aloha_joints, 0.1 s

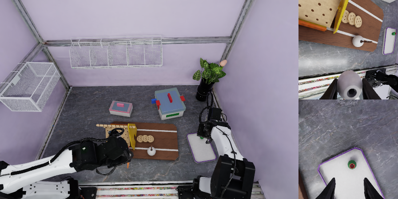R joints -14 77 50 -41 1 3, 285 -379 79, 35 -9 -93, -31 -95 -2, 45. L joints -69 68 61 -51 -10 -79, 130 36 176, 33 -42 -84, 12 -87 48, 37. Camera -118 -63 881, 64 -1 -77, -2 -100 -1
[-1.204, 1.190, 1.063, -0.897, -0.169, -1.383, 0.41, -0.246, 1.337, 0.870, -0.721, 0.012, 0.053, 0.49]

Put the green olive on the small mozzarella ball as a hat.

[-1.204, 1.190, 1.063, -0.897, -0.169, -1.383, 0.00, -0.250, 1.373, 0.826, -0.640, 0.027, 0.073, 0.51]
